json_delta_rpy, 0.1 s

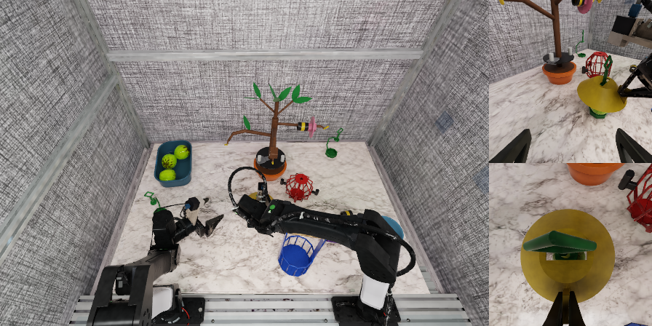R 285 16 108, 59 0 -81, -1 -100 -1, 6. L 286 187 149, 66 -74 -13, -75 -67 0, 83. Camera -123 70 887, 64 0 -77, 0 -100 -1

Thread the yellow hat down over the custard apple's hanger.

{"right": {"position": {"x": -0.2, "y": 0.9, "z": 0.7}, "rotation": {"roll": 0.2, "pitch": -0.3, "yaw": 0.0}, "grip": 0.00}, "left": {"grip": 0.88}}
